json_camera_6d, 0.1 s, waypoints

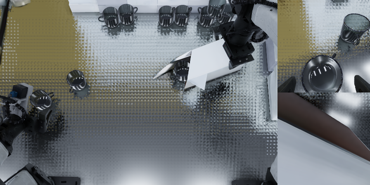R 265 -117 870, -5 37 93, 33 88 -34, 86. L -302 33 859, 35 -53 78, 92 35 -17, 87. Camera 852, -4 -34 -94
{"right": {"position": [0.265, -0.117, 0.870], "rotation": [0.942, -0.291, 0.165, 0.331, 0.881, -0.338], "gripper": 0.086}, "left": {"position": [-0.302, 0.033, 0.859], "rotation": [0.181, -0.775, -0.605, 0.920, 0.351, -0.174], "gripper": 0.087}}

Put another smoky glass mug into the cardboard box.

{"right": {"position": [0.266, -0.117, 0.870], "rotation": [0.942, -0.291, 0.168, 0.332, 0.881, -0.337], "gripper": 0.081}, "left": {"position": [-0.309, 0.025, 0.872], "rotation": [0.191, -0.775, -0.603, 0.933, 0.334, -0.135], "gripper": 0.080}}
